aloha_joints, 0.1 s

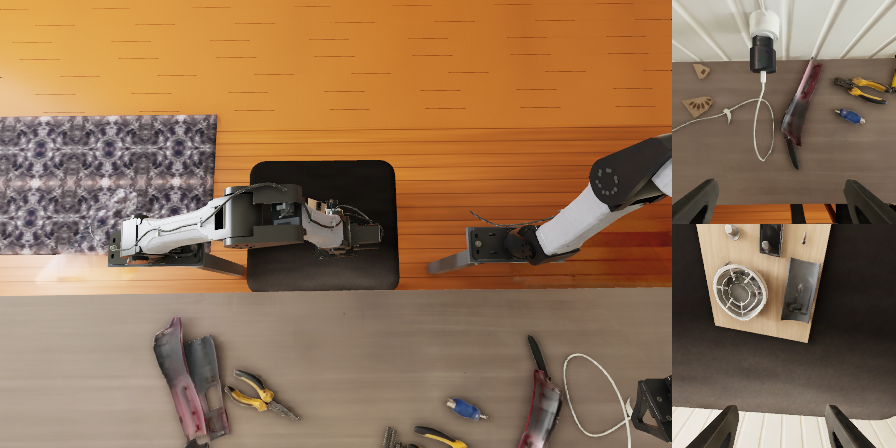R joints 93 151 84 -24 1 -92, -23 -6 -203, 1 -3 -100, -7 100 -3, 62. L joints 12 76 99 -84 7 12, 276 442 305, 48 -1 -88, -2 -100 0, 92. Camera 111 -2 841, -19 0 -98, 1 100 0
[0.215, 1.334, 1.727, -1.465, 0.120, 0.202, 1.00, 1.623, 2.627, 1.465, -0.426, 0.012, -1.601, 0.68]

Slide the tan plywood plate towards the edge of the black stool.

[0.215, 1.334, 1.727, -1.465, 0.120, 0.202, 1.00, 1.631, 2.712, 1.524, -0.390, 0.014, -1.722, 0.68]
